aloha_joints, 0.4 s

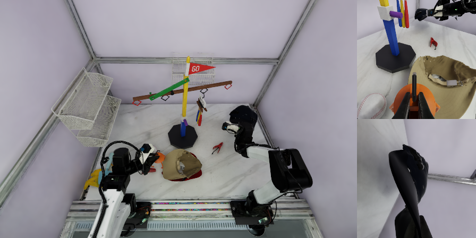R joints 5 91 37 35 27 -82, 435 -340 147, 88 -38 -30, 28 -9 95, 4. L joints 0 33 22 -20 48 23, 208 175 178, 56 -76 -35, -80 -60 3, 12. Camera -130 74 885, 64 -2 -77, -1 -100 1
[0.006, 0.577, 0.384, -0.357, 0.844, 0.405, 0.13, 0.087, 1.581, 0.648, 0.602, 0.476, -1.430, 0.04]

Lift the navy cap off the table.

[0.233, 0.618, 0.360, -0.435, 1.057, 0.600, 0.00, 0.087, 1.581, 0.648, 0.602, 0.476, -1.430, 0.00]
